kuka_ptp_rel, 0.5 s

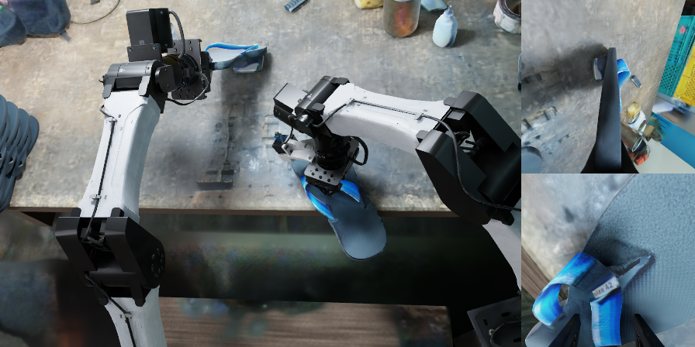R joints 34 128 100 -66 -6 -15, 333 -68 199, -12 5 -99, 74 -67 -12, 50. L joints -18 135 133 -46 9 -88, 575 92 356, 57 -36 -74, 69 -27 67, 12. Camera -9 -4 1031, 44 7 -90, -25 -95 -20

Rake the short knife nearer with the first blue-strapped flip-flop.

R: PTP_REL {A1 -0.03, A2 -0.60, A3 2.32, A4 -3.57, A5 0.10, A6 -0.27}
R: GRIP(50.9)
L: PTP_REL {A1 0.03, A2 -3.89, A3 -1.88, A4 -5.91, A5 -0.24, A6 0.53}
L: GRIP(0.0)
